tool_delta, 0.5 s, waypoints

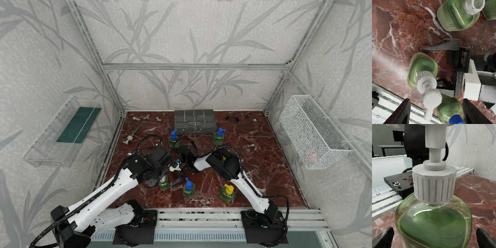R -121 839 292, -72 4 -69, -69 -3 72, 90. L -130 718 281, 8 94 32, 67 -29 68, 57. Camera 886, -1 77 64, 100 1 0

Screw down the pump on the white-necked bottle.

R488496500501500503501 L494489537523500500501
